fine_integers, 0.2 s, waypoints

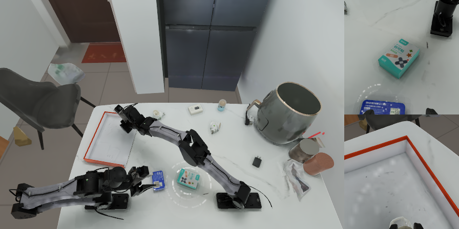R 399 272 104, 48 68 -55, 82 -57 2, 16. L 58 84 166, 21 -84 -50, -96 -26 3, 47. Camera -166 -24 980, 57 2 -82, 0 -100 -3
39943,27159,10367,-21620,-11426,-11732,1562,5796,8390,16563,18302,-13740,10235,4695

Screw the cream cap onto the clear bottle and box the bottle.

39525,26907,7318,-22190,-11440,-11209,3678,5796,8400,16562,18315,-13729,10241,4708
